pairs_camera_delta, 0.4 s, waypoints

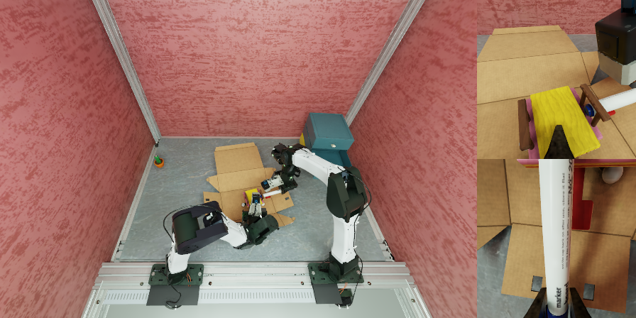R 209 148 911, -2 71 70, -29 -67 68, 20. L 69 195 867, 3 -55 84, 100 3 -2, 0. Camera 869, 2 -64 -77

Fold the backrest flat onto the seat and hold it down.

R: position x=-10 y=-3 z=-3 rotation rx=+0.4 ry=-0.1 rz=+0.6 grip=-10 | L: position x=-2 y=+5 z=+3 rotation rx=-1.3 ry=-0.6 rz=+1.4
